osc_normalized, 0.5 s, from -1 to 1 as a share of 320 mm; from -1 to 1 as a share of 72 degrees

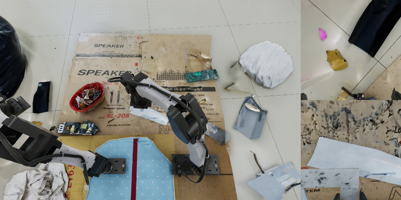R 287 46 84, -1 -2 -100, -5 -100 2, 19. L 226 612 176, 29 29 -91, 71 -70 0, 92. Camera -1 -2 834, 40 1 -92, 0 -100 -1

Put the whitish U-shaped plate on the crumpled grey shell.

[0.003, -0.031, 0.028, 0.005, -0.010, -0.018, 0.84, 0.000, 0.000, 0.000, 0.000, 0.000, 0.000, -0.99]
